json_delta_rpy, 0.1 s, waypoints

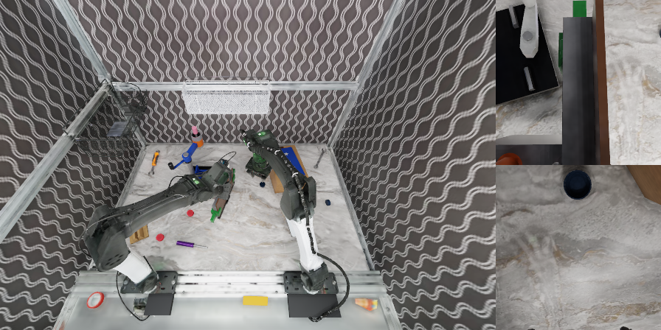R 392 -113 153, 0 0 -100, -47 -89 0, 46. L 331 40 173, 57 -16 -80, -29 -96 -1, 22. Camera -105 -61 883, 62 0 -79, 0 -100 1

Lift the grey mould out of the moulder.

{"right": {"position": {"x": -0.1, "y": 0.0, "z": -0.1}, "rotation": {"roll": -0.2, "pitch": 0.3, "yaw": 0.1}, "grip": 0.49}, "left": {"position": {"x": -65.8, "y": -26.4, "z": -7.9}, "rotation": {"roll": -0.8, "pitch": -0.5, "yaw": -5.8}, "grip": 0.12}}
